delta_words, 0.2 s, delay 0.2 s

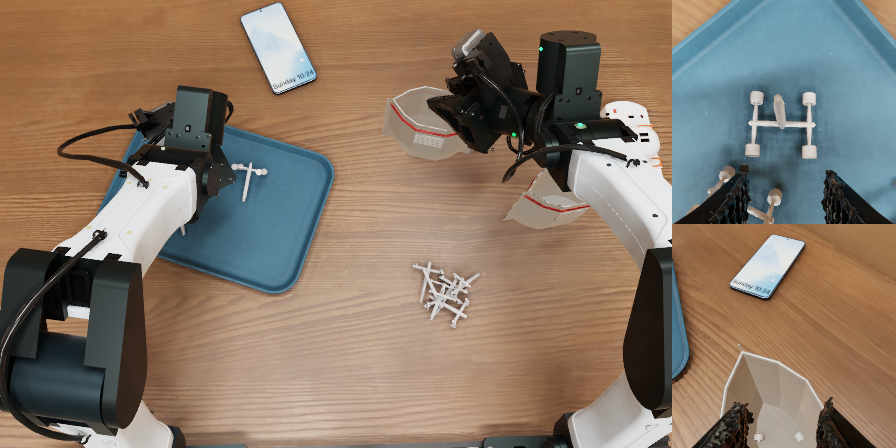R 146 751 434, -62 56 55, 67 1 75, 28. L -208 844 358, -26 89 38, 85 2 52, 35. Camera 900, 0 95 32, 100 0 0

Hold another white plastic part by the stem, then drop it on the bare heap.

R right 0 tipaway 0 close 1 L left 17 down 2 away 20 tipaway 4 tipleft 1
